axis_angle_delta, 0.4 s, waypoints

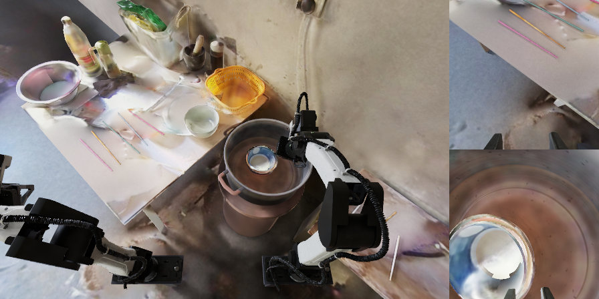R 371 -213 101, 41 12 -90, -17 -96 -21, 19. L 166 523 252, 70 -5 -72, -8 -100 -2, 34. Camera -90 10 877, 52 -1 -86, 0 -100 2

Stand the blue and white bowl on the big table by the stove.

right position: 0.3 2.2 -6.8; rotation: 0.60 0.53 0.60 0.1; gripper: 1.8
left position: 0.0 -0.1 0.0; rotation: -0.95 -0.21 0.23 0.3; gripper: 3.4
